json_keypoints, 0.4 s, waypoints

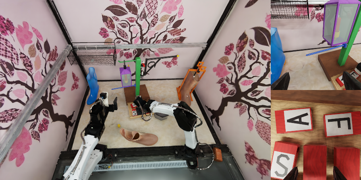R 331 11 54, 41 10 -91, 24 -97 1, 53. L 305 243 296, 98 -17 -14, -17 -99 0, 89. Camera -137 84 911, 64 -3 -77, -4 -100 0
{"right": {"points": [281.4, -0.9, 162.7, 322.0, 46.2, 53.7, 339.7, -25.1, 54.3]}, "left": {"points": [187.6, 262.8, 312.6, 295.5, 188.9, 295.7, 313.9, 296.7, 296.0]}}

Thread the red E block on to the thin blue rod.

{"right": {"points": [281.5, 0.7, 148.2, 323.1, 49.0, 40.0, 340.4, -23.0, 39.9]}, "left": {"points": [187.1, 262.8, 313.4, 295.0, 188.5, 296.5, 313.6, 297.1, 296.9]}}
